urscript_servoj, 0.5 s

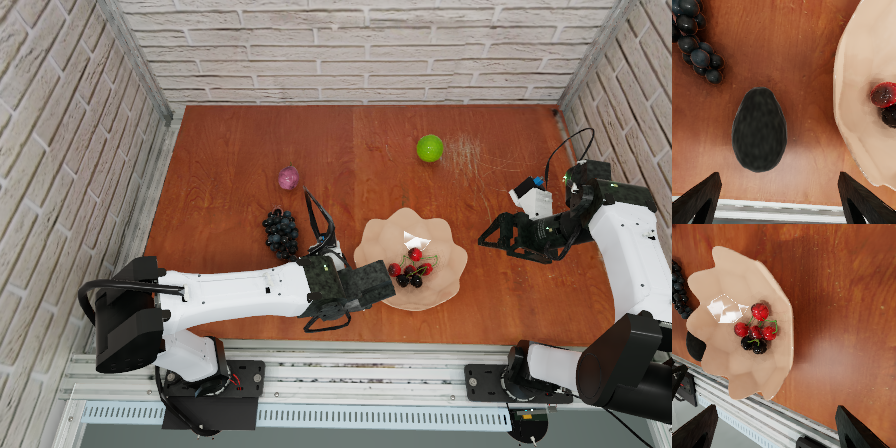R joints -13 72 60 -73 -34 -8, 228 -258 165, 19 52 -83, 0 -85 -53, 79. L joints -71 86 58 -53 -23 -77, 154 55 103, 43 -3 -90, 11 -99 8, 80. Camera -131 34 862, 50 3 -86, 2 -100 -2
servoj([-0.2190, 1.2575, 1.0472, -1.2674, -0.5903, -0.1433]) # right
rq_move(36) # right
servoj([-1.2455, 1.4928, 1.0121, -0.9179, -0.4053, -1.3390]) # left
rq_move(33) # left

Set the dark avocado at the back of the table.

rq_move(34) # right
servoj([-1.3161, 1.5578, 1.0014, -0.9885, -0.5119, -1.4846]) # left
